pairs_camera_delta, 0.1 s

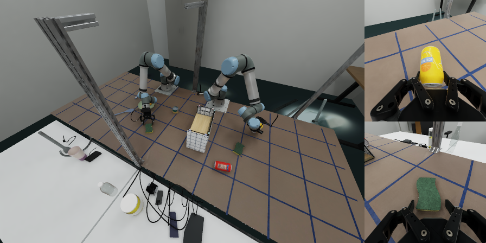R -345 37 1228, 10 99 5, -99 11 -10, 88. L 697 74 1144, 54 16 83, 63 58 -52, 67. Camera 955, 1 -67 -74

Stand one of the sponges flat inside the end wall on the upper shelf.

R: position x=+2 y=+6 z=-1 rotation rx=-0.1 ry=+0.0 rz=+0.1 grip=-4 | L: position x=+0 y=+0 z=+0 grip=-40
